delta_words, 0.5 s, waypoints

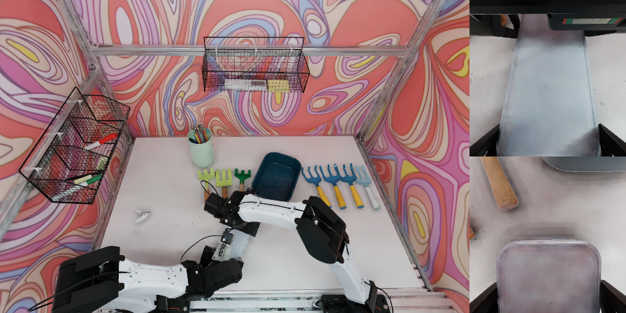R 29 860 398, 16 93 33, 91 -1 -41, 92. L -27 859 276, 29 69 66, 91 1 -41, 92. Camera 899, 0 77 64, 100 0 0

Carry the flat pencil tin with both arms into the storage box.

R right 24 up 103 away 29 tipaway 1 cw 1 tipright 1 close 41 L right 23 up 98 away 29 tipaway 1 tipright 1 close 41
